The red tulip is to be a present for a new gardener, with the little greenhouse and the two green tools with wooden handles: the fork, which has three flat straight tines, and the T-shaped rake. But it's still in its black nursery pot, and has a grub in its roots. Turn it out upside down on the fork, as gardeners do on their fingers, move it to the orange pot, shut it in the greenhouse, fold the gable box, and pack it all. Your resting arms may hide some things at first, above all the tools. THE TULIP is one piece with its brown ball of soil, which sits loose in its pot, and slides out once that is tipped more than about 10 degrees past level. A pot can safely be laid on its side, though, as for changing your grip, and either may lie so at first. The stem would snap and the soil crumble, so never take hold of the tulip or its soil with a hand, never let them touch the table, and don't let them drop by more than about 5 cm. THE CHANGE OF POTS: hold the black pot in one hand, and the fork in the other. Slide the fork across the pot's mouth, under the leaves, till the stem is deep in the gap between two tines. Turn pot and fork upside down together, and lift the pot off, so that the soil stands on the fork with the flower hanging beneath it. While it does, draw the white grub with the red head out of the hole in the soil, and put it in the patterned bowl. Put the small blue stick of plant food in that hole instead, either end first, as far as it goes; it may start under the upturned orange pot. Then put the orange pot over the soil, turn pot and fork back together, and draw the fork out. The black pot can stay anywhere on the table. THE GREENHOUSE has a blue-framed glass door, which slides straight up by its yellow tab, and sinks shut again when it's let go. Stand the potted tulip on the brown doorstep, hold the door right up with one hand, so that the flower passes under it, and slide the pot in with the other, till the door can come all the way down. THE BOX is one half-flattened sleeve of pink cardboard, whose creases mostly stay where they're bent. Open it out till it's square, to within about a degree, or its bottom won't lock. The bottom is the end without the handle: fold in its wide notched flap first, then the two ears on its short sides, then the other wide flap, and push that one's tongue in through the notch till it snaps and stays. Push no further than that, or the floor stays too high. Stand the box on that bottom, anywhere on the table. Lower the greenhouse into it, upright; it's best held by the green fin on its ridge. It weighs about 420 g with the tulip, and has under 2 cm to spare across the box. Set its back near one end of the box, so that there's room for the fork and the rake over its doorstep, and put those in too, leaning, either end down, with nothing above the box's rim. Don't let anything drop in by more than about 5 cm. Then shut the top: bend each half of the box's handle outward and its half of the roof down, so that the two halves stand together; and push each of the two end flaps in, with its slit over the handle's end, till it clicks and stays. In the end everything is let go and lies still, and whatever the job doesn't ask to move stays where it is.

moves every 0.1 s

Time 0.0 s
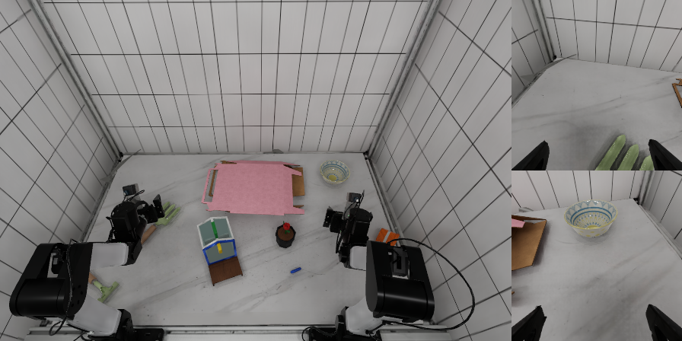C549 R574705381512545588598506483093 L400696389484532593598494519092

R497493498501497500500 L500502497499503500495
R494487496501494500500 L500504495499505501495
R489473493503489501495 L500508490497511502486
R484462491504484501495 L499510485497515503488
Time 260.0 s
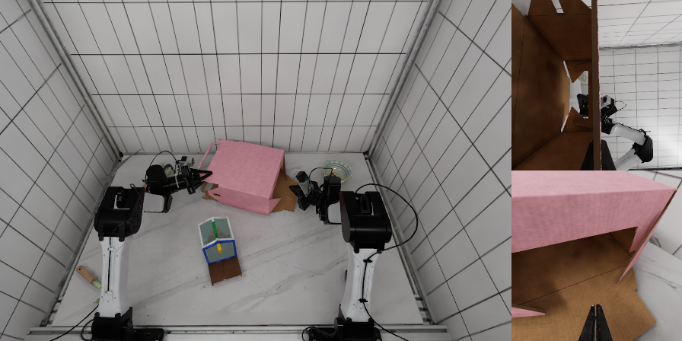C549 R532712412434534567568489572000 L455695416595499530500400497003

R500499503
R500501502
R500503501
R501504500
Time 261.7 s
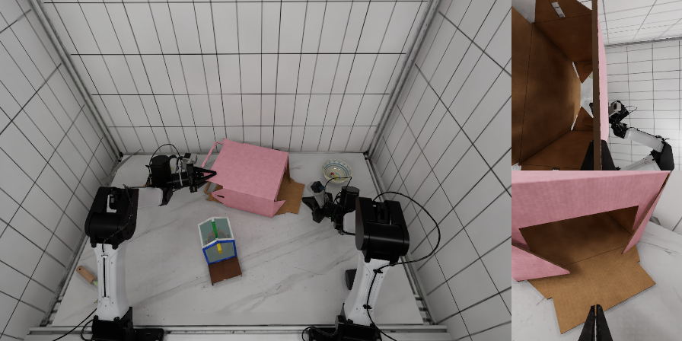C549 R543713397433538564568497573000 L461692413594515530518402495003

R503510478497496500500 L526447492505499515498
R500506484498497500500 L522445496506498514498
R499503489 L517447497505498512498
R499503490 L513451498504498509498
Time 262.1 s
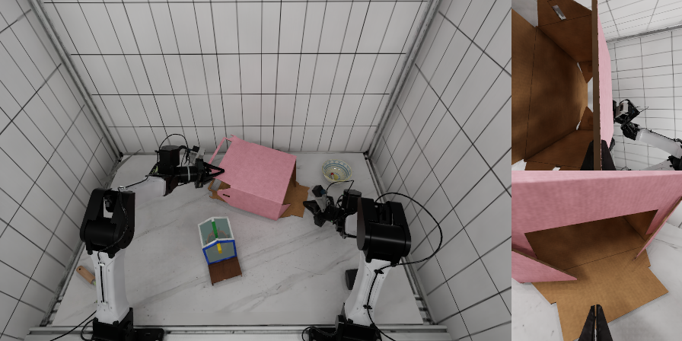C549 R543715395432538562566497575000 L468686411591529530533406490003

R499503491 L508456499503497505498
R500503491 L504460499502497501498
R500503491 L501463500501497498498
R500503491 L499463501500498495498
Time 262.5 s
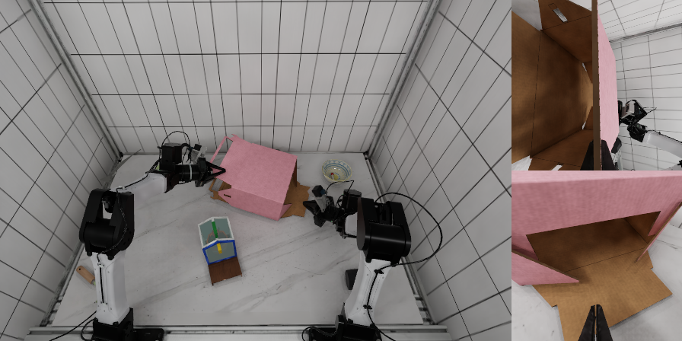C549 R543715394432538562566496575000 L469686411589534531539408489003

R500503490 L494468502499499491498
R500504490497500501500 L489474504498499487498
R500504491497500501500 L485483505497500483498
R500504492497500500500 L479490508496500480498
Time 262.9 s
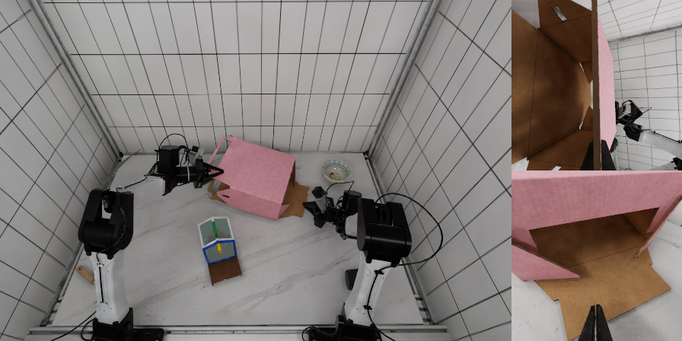C549 R543715393431538562566497575000 L466687411591529531533406491003

R500504493497500500500 L479495510496500480498
R500505492497500500500 L482495509496501480498
R501505492497500500500 L486490508498501481498
R501505492497500500500 L487492508497500483498
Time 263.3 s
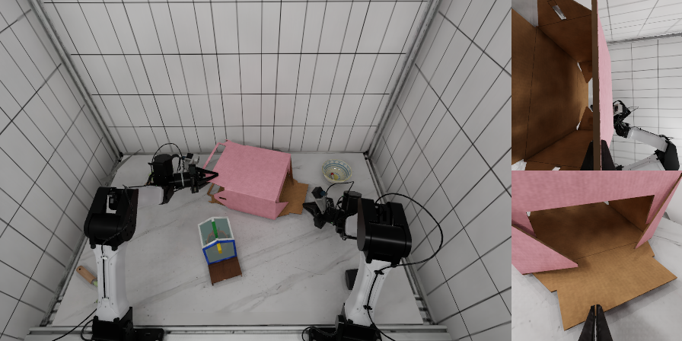C549 R543715393431539561566498575000 L461693412595515528517402495003

R501504493497500501500 L488491508498499487498
R501504493497500501500 L488493508498499489498
R500504493 L488496509498498491498
R500504493 L488498509498498492498
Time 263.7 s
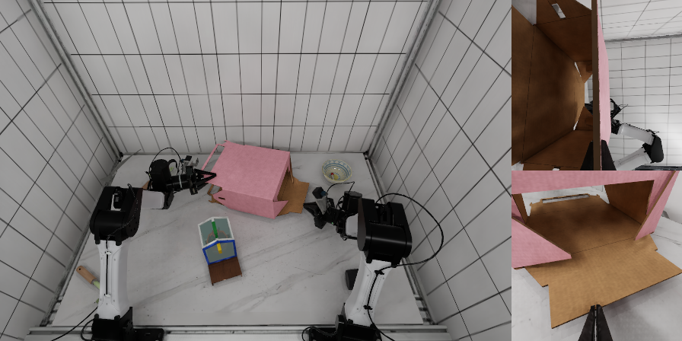C549 R543715393431539561566498575000 L459694413596506527507400497003

R499504494 L489498509498497493498
R499504494 L489500509498497494498
R499504494 L489501509498497494498
R499504494 L491501509498497495498
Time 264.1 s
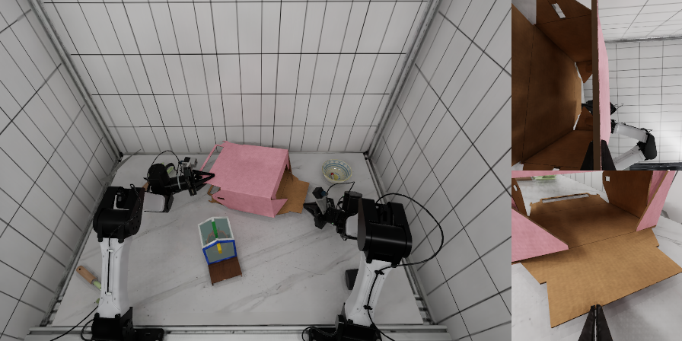C549 R543715393431539561566498575000 L458695413596501526502400497003

R499501496498500500500 L492500509498497497498
R499499498499500500500 L493499508498497498498
R499498499 L494499509498497499498
R500498500 L494499509498497499498
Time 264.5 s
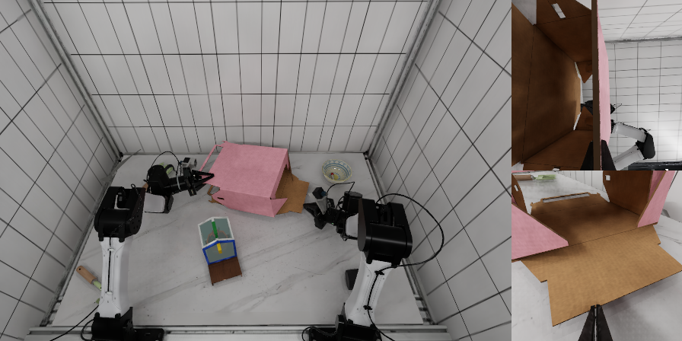C549 R543715392431539561566499575000 L457695413596501526501400498003

L494499509498497499498
L494499509498497499498
L494499509498497499498
L495499508498497499498
L495499506499497499498
